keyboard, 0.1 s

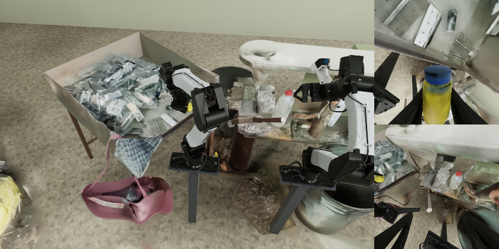R 453 620 756, -29 67 68, 95 15 26, 95. L -7 772 850, 23 92 33, 28 -38 88, 47. Camera 909, 0 72 69, 100 0 0

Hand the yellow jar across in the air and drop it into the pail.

R> a5 f1 i1 q1 L> d10 r3 i1 e1 l1 x46
